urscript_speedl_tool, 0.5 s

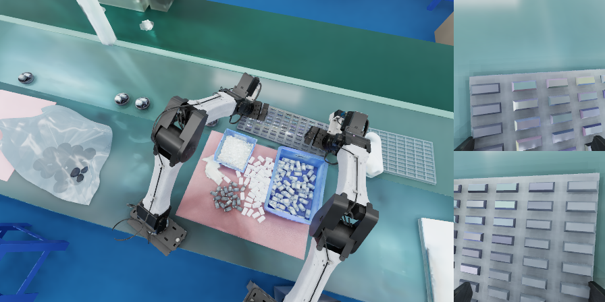R 347 772 390, -9 85 52, 92 27 -28, 95. L 114 771 525, 45 81 38, 86 -27 -44, 95. Camera 798, 0 91 41, 100 0 0

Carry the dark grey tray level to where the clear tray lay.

speedl(in_tool([0.029, -0.014, -0.026, 0.02, 0.10, -0.04]), a=5) # right
rq_move(1) # right
speedl(in_tool([0.038, 0.018, -0.024, -0.03, 0.12, 0.03]), a=5) # left
rq_move(0) # left
